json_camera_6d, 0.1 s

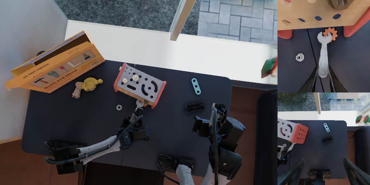R 290 115 818, 6 -39 92, 99 14 -1, 92. L -29 141 1074, 11 -42 90, 90 42 8, 24. Camera 1144, 0 -10 -99
{"right": {"position": [0.290, 0.115, 0.818], "rotation": [0.122, -0.911, -0.393, 0.991, 0.136, -0.007], "gripper": 0.092}, "left": {"position": [-0.029, 0.141, 1.074], "rotation": [0.411, -0.808, -0.423, 0.905, 0.419, 0.080], "gripper": 0.024}}

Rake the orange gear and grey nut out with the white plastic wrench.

{"right": {"position": [0.290, 0.115, 0.818], "rotation": [0.122, -0.911, -0.394, 0.991, 0.136, -0.007], "gripper": 0.092}, "left": {"position": [-0.061, 0.185, 1.079], "rotation": [0.427, -0.851, -0.307, 0.902, 0.425, 0.078], "gripper": 0.000}}
